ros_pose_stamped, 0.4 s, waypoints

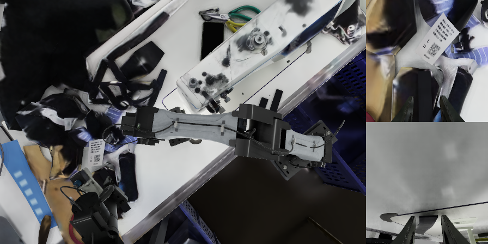R 290 -59 14, -12 -38 -92, 95 -31 0, 35. L 294 233 75, 59 -7 -81, -7 -100 4, 36. Camera 236 -8 773, 9 -7 -99, -61 -80 0
right_pose: {position: {x: 0.2895, y: -0.0585, z: 0.0143}, orientation: {x: 0.792, y: 0.576, z: -0.165, w: 0.119}}
right_gripper: {position: 0.0353}
left_pose: {position: {x: 0.2937, y: 0.2334, z: 0.0752}, orientation: {x: 0.950, y: -0.030, z: 0.309, w: 0.029}}
left_gripper: {position: 0.0357}

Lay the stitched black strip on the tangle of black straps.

right_pose: {position: {x: 0.2897, y: -0.0586, z: 0.0202}, orientation: {x: 0.795, y: 0.571, z: -0.162, w: 0.120}}
right_gripper: {position: 0.0082}
left_pose: {position: {x: 0.2936, y: 0.2335, z: 0.0750}, orientation: {x: 0.950, y: -0.030, z: 0.309, w: 0.029}}
left_gripper: {position: 0.0364}
